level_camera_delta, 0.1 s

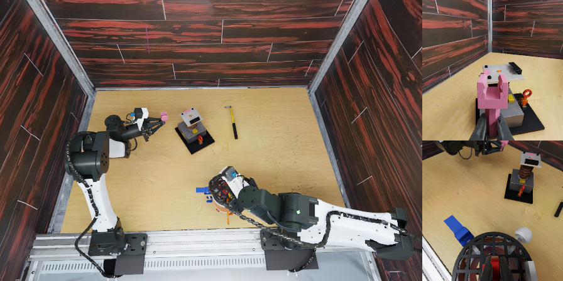R 61 716 249, -56 57 59, 70 -4 71, 8. L -192 799 551, 92 0 39, 39 0 -92, 13. Camera 936, 1 86 50, 100 -1 0

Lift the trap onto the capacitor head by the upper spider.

R492480506504503509492 L500500500500500500487
